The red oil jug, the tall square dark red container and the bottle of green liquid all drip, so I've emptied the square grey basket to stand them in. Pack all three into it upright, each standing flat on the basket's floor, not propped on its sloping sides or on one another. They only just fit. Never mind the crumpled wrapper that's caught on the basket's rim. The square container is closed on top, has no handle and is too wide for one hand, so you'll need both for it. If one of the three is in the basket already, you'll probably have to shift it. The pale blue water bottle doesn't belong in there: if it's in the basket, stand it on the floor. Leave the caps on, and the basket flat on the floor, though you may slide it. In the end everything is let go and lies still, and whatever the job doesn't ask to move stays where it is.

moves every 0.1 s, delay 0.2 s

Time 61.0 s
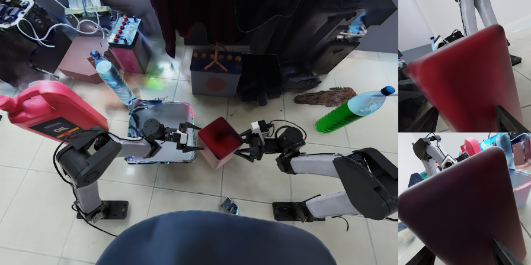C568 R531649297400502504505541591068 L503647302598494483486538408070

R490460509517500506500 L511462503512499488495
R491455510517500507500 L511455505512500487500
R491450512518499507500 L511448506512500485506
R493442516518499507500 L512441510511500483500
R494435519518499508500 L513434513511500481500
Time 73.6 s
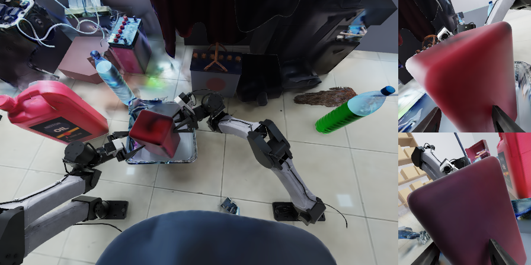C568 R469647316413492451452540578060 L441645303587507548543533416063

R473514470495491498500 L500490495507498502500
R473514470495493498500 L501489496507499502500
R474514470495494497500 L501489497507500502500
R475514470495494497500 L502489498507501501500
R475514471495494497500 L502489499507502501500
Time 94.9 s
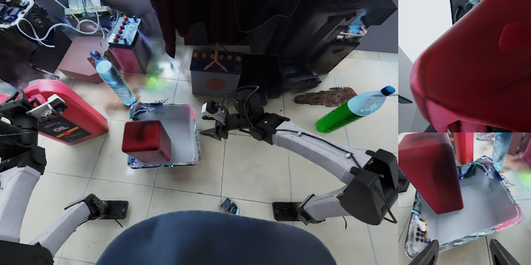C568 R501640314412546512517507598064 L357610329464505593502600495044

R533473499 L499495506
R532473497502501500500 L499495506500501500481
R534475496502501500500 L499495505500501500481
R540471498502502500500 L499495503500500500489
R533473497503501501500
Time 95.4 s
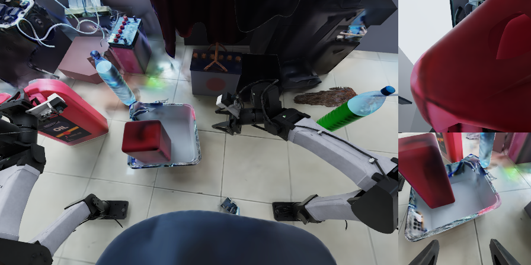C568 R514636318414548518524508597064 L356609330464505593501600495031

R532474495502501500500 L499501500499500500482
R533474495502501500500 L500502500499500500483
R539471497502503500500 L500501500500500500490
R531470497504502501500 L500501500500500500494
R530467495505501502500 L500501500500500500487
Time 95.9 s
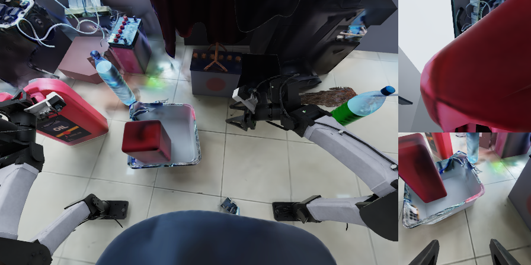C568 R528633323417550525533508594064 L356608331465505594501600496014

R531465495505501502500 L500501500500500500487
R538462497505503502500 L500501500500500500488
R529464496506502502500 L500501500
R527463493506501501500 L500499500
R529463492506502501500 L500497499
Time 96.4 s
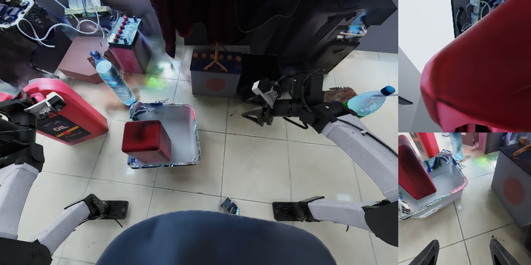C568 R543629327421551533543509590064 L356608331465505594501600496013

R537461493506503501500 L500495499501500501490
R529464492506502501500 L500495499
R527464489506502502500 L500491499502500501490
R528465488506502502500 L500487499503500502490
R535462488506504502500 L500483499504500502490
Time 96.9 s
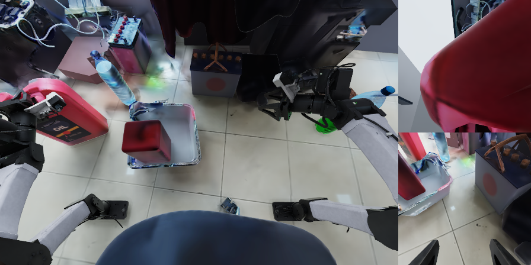C568 R556624330425551542552507585064 L356608331465505594501600496013

R527464489506502501500 L500483499504500502490
R524463486507502501500 L500478499505500503490
R526464484506502501500 L500472499507500503490
R534462483506504501500 L500467499508500504490
R525465485507502501500 L500467498508500504490
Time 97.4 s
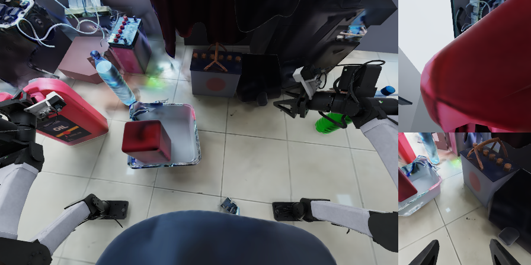C568 R569619331430551550561506579064 L356608331465505594502600495013

R522466482507502501500 L502460497509500505490
R524467480506502501500 L503453497510500505490
R531463480506504501500 L504446497511500505490
R522465482507503501500 L504446496512500506490
R520468480506502501500 L509437496514500507490
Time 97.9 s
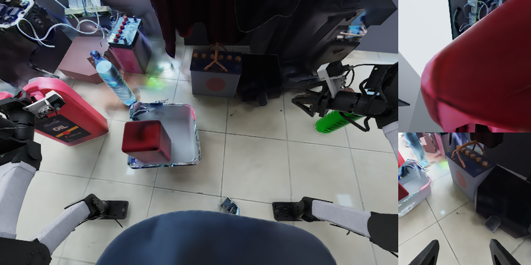C568 R584614330436550559570505572064 L356608331465508593503600492013

R522470478506503501500 L514429496516501507490
R516471480506501501500 L513429496516501508490
R505474483506499500500 L511429495518501508490
R505473482506499500500 L513420495521501509490
R502474483506498500500 L512420494522501510490
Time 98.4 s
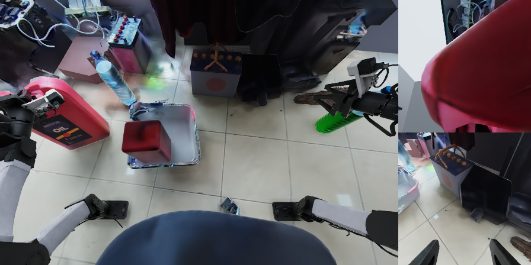C568 R598610329443548566577504563064 L357608332465515593506599486013

R500474484506498500500 L511420494522501510490
R493477485506496500500 L509420494524501510490
R490479486505496500500 L508420494524500511490
R491479486505496500500 L508420494525500511490
R491479487505496500500 L508420494525501511490
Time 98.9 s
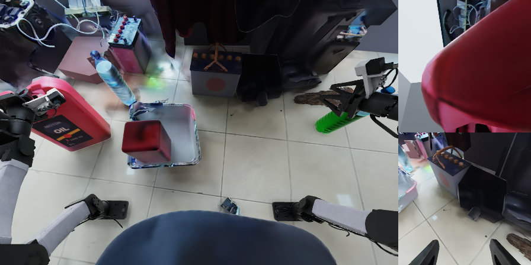C568 R601608328444548568579504562064 L358608332466519592507598482013

R492480488505497500500 L507420493525501511490
R494487492503498500500 L505421493525500511490
R497495496 L504423493526500511490
R501501500 L504428494525500511490
R517501499500504501500 L512431496522501509490
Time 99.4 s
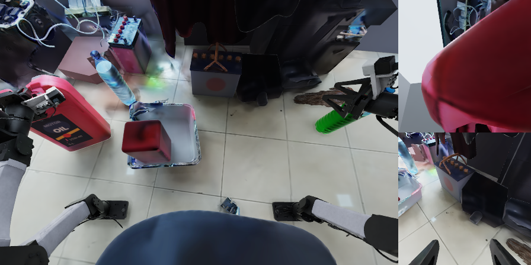C568 R599603325442544569577500564064 L360607332466520592507598481013

R532498497501507501500 L520435500519502507490
R543496496501510501500 L527437503517503506490
R529497498501506501500 L520450501515503504490
R528503499500505502500 L520456499513502503490
R532508499499506503500 L521461499510501502490
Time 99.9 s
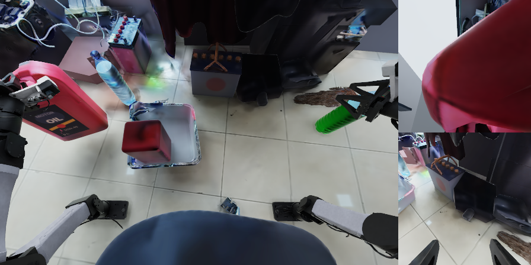C568 R608600322449542575582499557064 L368590332470507595501600493013

R543508499499509503500 L525461501509500501490
R532507501499506502500 L520465501510501501490
R530508501499505502500 L521464501511501501490
R533510500500506503500 L521464501511500500490
R543512499500508503500 L525462501510499500490
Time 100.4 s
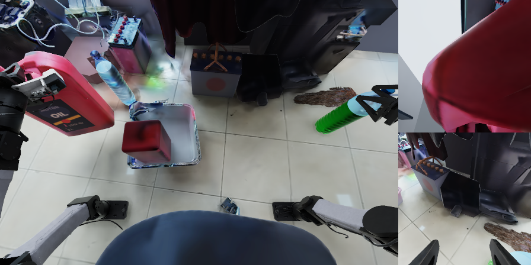C568 R621599320456540580588498548064 L380582332477506597500600494013

R533512501500506503500 L519465502511500500490
R532513503500505503500 L520467505511500499490
R535513502501506502500 L521471508510499499490
R545515502501508502500 L526472510508499498490
R536513504501506501500 L520478512508500498490
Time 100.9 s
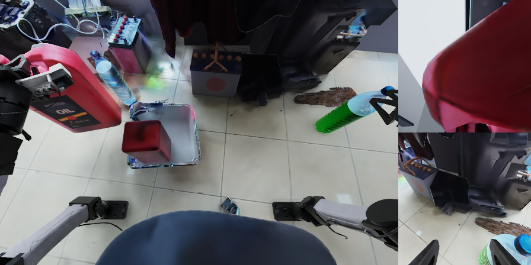C568 R634601318463539585592501539064 L392575331482505598500600495013

R532514508502505500500 L523480517507500498490
R531513510503505499500 L526484520506499498490
R535515511503506500500 L531485523505499498490
R531520514501506502500 L538486523505501498490
R525524517500505504500 L540486523505501497490
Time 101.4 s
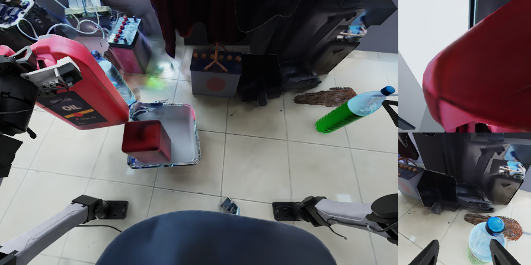C568 R645604318470537588595500532064 L402569330486503599499600496013

R519523518499504504500 L537487522505500497490
R514521517499503504500 L538490522505499496490
R511520516498503503500 L539494522505499496490
R507520515498503503500 L539498522504499496490
R505520514497502503500 L541502521504499496490
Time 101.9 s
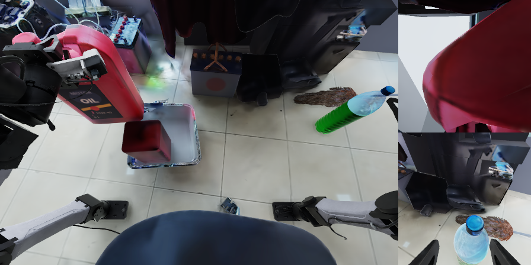C568 R653606321475534591596498527064 L421564334495504600498600496013

R505520512497502503500 L543504519504499496490
R506518510496502503500 L541504518504499496490
R506518509496502503500 L542504516505499495490
R505519509496502503500 L541505515506498494490
R505519509496502503500 L538505514506497494490
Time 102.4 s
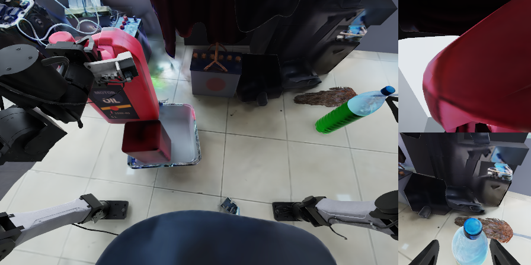C568 R653606323475533591596498527064 L438567336501507600495600493013

R504517507496502503500 L528502514506497493490
R504512504497502502500 L523501514506496493490
R503505502 L519500512506496493490
L518500511506495494490
L519502512506496494490
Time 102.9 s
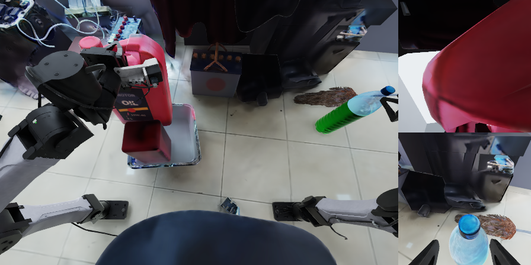C568 R654611325476536590597502525064 L451571336504508600494599492013

L518503512506497494490
L515503513505497494490
L514504512505497494490
L514504512505496495490
L515505512505497495490
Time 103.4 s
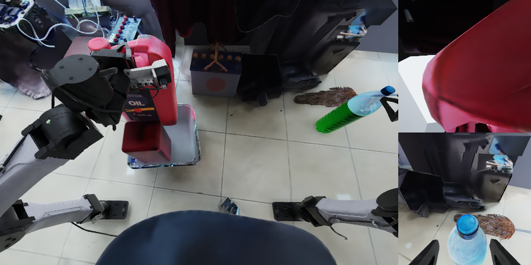C568 R654611325477536590597502524064 L455571336504507600495600493013

L516506512505497495490
L513505512504497495490
L510504512504497495490
L508504512504496495490
L507503512504496495490
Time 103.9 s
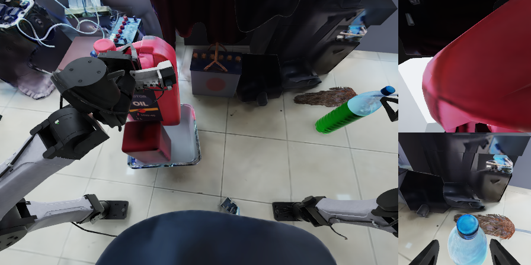C568 R654611325477536590597502524064 L458572336505506600495600494013

L507503512504496495490
L508503512504497495490
L507502510504498495490
L505498506504499495490
L501493502505499495490
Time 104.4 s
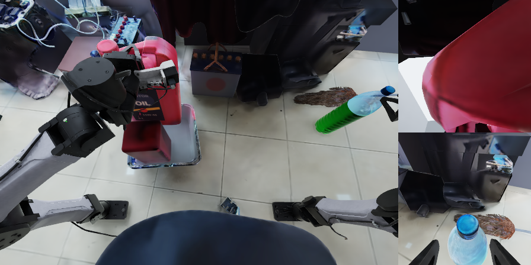C568 R654611325477536590597502524064 L459574338502507600495600494013

L498490500505499495490
L499491500505499495490
L500492500504500496490
L500493500504500496490
L501493500504501496490
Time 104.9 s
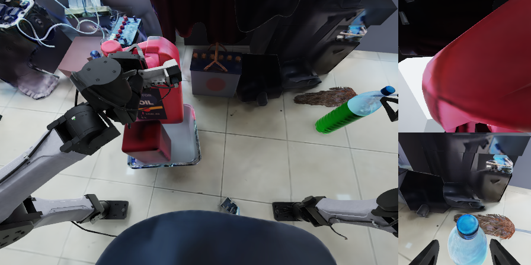C568 R654611325477536590597502524064 L460575339501506600496600494013

L501493500504501496490
L501491500504501496490
L500487499504501495490
L500486499505501495490
L500485499505501495490
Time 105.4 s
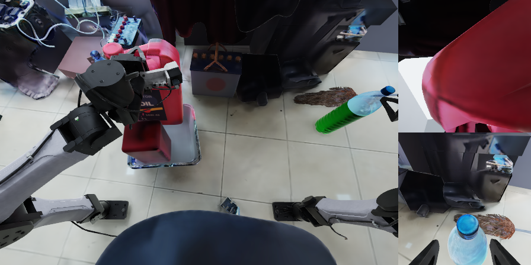C568 R654611325477536590597502524064 L460577339501507600495600493013

L500487499505502494490
L499488500505503493490
L498493500505504491490
L497497499505505490490
L496502497505505489490
L492502495506505487490
L490500494507503487490
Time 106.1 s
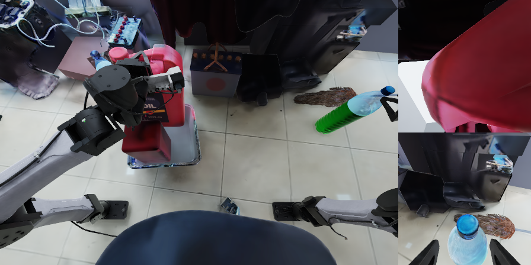C568 R654611325477536590597502524064 L462582339504509600494599492013

L489498493508502487490
L490496493509500487490
L491497494510500487490
L492499494509500487490
L493501494509500488490
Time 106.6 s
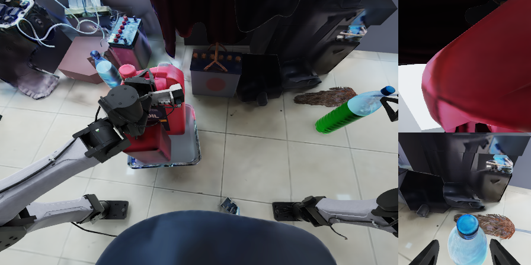C568 R654611325477536590597502524064 L461595338508512599494599489013

L494498494509500488490
L493496494509500489490
L493492495508499489490
L494492495508500489490
L496495496506500491490
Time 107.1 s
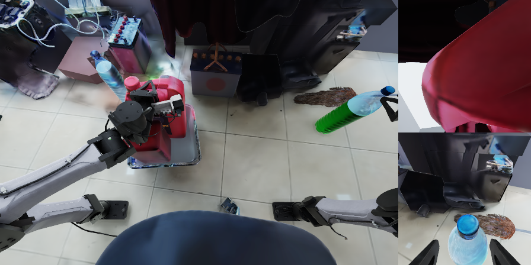C568 R654611325476536590597502524064 L460607337508509599497600491013

L497499496505500492490
L498503497503500495490
L498508497502500496490
L499512498500500498490
L499515498498500499490
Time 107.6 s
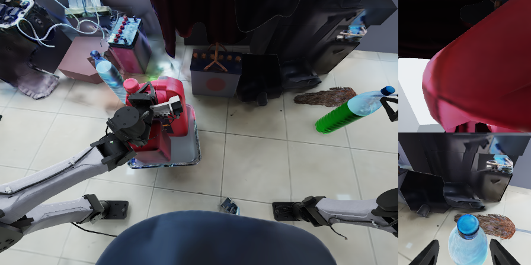C568 R654611325476536590597502524064 L459607336508504600501600496013

L499518499496500500490
L499521499495500502490
L500524499494500503490
L499525499494500503490
L500526499494500504490
L499528500493500504490
L499527500493500504490
L499528499493500504490
L499528500493500504490
L499528500493500504490
L499528499493500504490
L499528500493500504490
L499527500493500504490
L500527500493500505490
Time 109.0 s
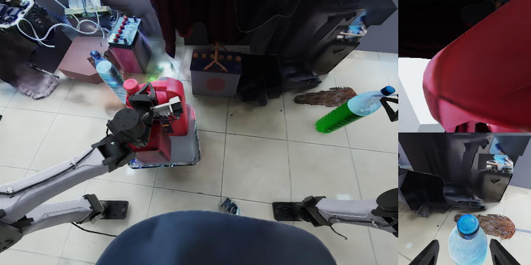C568 R654611325476536590597502524064 L459607336508503600501600497013

L500526501493500505490
L500526501493500505490
L500526501493500505490
L501525501493500505490
L501525501493500505490
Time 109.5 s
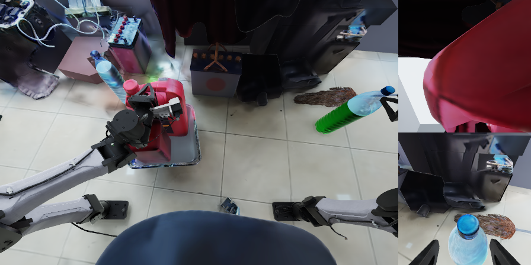C568 R654611325476536590597502524064 L459607335508502600502600497013

L501524501493500505490
L501524501493500505490
R500500503 L501522501494500504505
R500501506 L501519501495500504500
R500503511 L500515501496500503514
R501505516 L500510501497500502512
R503506519 L500505501499500504522
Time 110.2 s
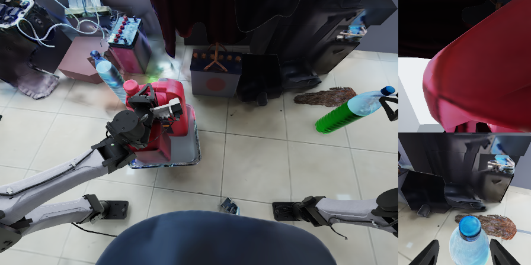C568 R653611325476536590597502525064 L459607335508502600502600497014

R505507520 L499499501501499506515
R508505516501504498500 L499496499501499507512
R509504514501504497500 L499493497502499507505
R510502510501504497500 L498493490502499507500
R510501508501504497500 L497494485501499507500
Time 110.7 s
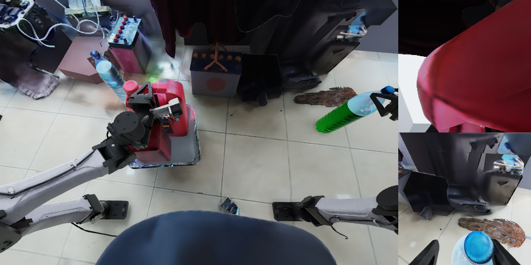C568 R650613331472536589596504528064 L459609335509503600508600496042

R511500505500504498473 L494493474501498507500
R511500504500504498473 L493493467501498508500
R509500503500503499460 L485490464501497508500
R508501503500503499471 L476487466501495508500
R507500502500503500470 L465484475500492509500
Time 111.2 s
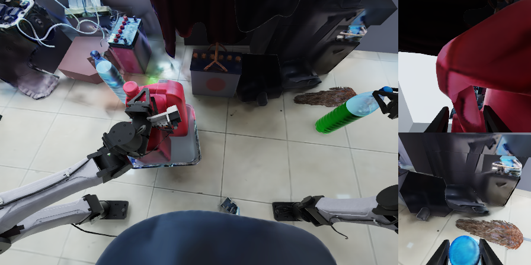C568 R651614332474535590596502527034 L458608326509502600509600497044

R504500501499502500472 L460484481499491510500
R503500501500501500472 L464487487498492511500
R503498500500501500472 L463491490497492512500
R502496500 L461492492497491513500
R502494500 L458492494496491513500
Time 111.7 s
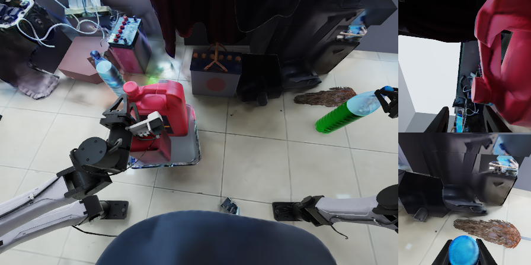C568 R652614333475535590597502525029 L446600317503499600513599501044

R501489500 L455489493496490512500
R501483500 L456489492496491512500
R500478499 L458487491496491512500
R492468499501498498490 L458484490497492511500
R483458498502497498490 L458481489497492511500
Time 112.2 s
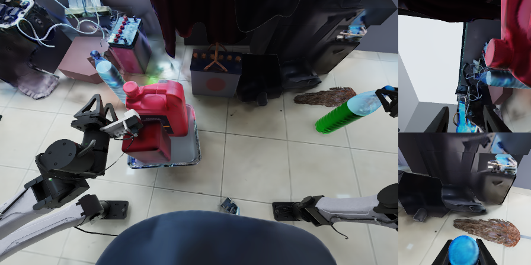C568 R653614333476537590597504524029 L429595314492500600512599501044

R482458497504497497490 L470482492498494510500
R469452497506494497490 L480483493498496510500
R459445497509492496490 L487486495497498510500
R456443497509491496490 L488488496497498510500
R447438494510490497490 L490486496498499509500
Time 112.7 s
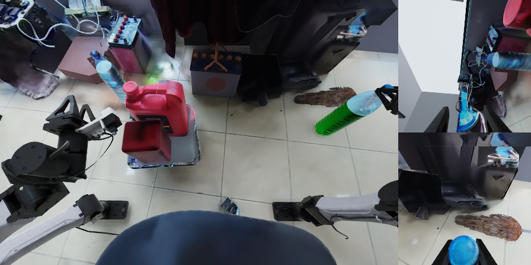C568 R652614334477543587597507523029 L417592311483501598511599501044

R453439491511491498490 L494487497499500509500
R460439489513492498490 L497487498499501508500
R456434488514492498490 L499488498499501508500
R462434489516493496490 L499488498499501508500
R465434490517493495490 L499487498499501508500
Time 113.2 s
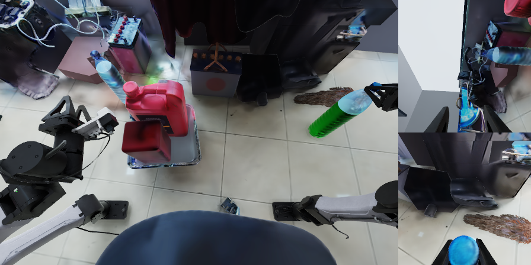C568 R643614336472548583596510526029 L414592310481502598510600500044

R472434490518493495490 L499489499499501508500
R465430490520492493490 L500493499499501508500
R467429491521492492490 L501499500498501507500
R469429491521492492490 L501502500498501505500
R473429490522492493490
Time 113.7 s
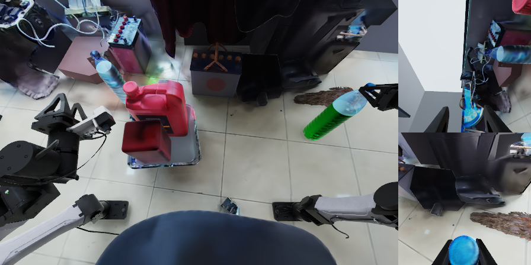C568 R639614336470550581595514526029 L414589310481501598506600500044

R478430491522493492490
R479430491523493491490
R479429491523493491490 L499498500
R479431492523493491490
R467433494521491492490
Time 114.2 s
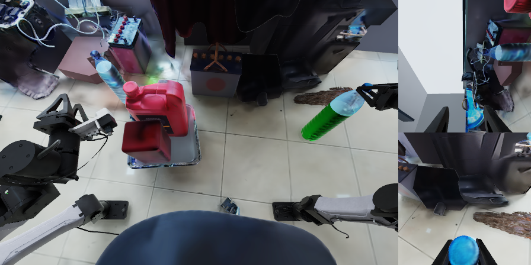C568 R636613335469550581595515527029 L414590310482502598502600498044

R456440497519489494490
R450449500515488495490
R449458501512488497490
R452464500510490498490
R457466499509492497490
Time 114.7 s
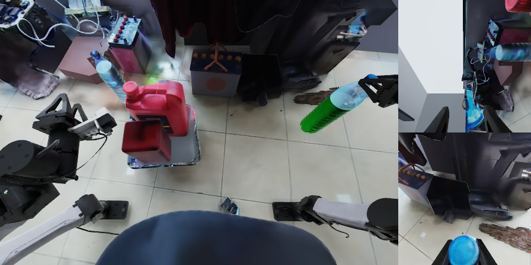C568 R623600333465543583593507535029 L414589310482502598502600498044

R458467497509493496490
R459468497509494496490
R462470497508495496490
R463471497508495496490
R463471497509496496490
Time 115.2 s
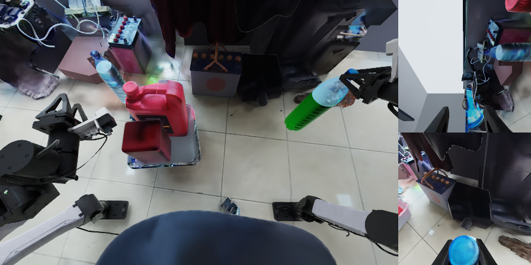C568 R604594332453541579588509547029 L414589310482502598502600498044

R464470498509496495490
R464467497511497495490
R464465498511497496490
R466464498512498496490
R467461499513498497490
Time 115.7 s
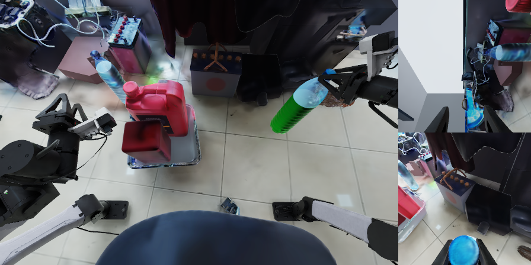C568 R585592330445543572582510557029 L414589310482502598502600498044

R467459499515498497490
R468458500515499497490
R468457500516499498490
R467456501516499499490
R469457503516500500490
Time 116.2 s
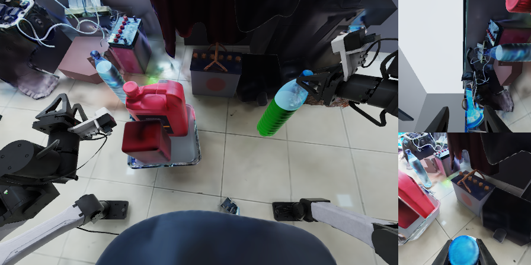C568 R568589326438544565575510565029 L414589310482502598502600498044

R468457504516500500490
R467458506516501501490
R468460509516501501490
R467463512515502501490
R465466516514502502490
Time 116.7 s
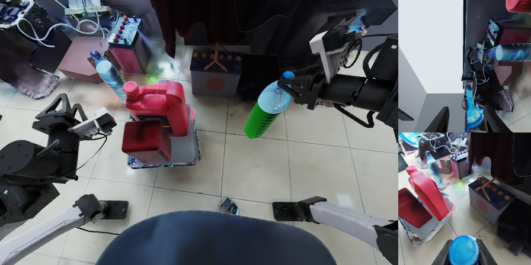C568 R552584321432543560569508572029 L414589310482502598502600498044

R465468518514503502490
R464468518514503503490
R463466517515504503490
R464464516516504504490
R462463515516504505490
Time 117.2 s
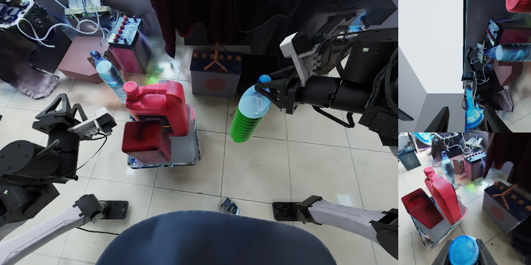C568 R534581315427544553561508579029 L414589310482502598502600498044

R462463515516504506490
R462463516516505507490
R460465515515505508490
R459465514515505508490
R459464515516505509490
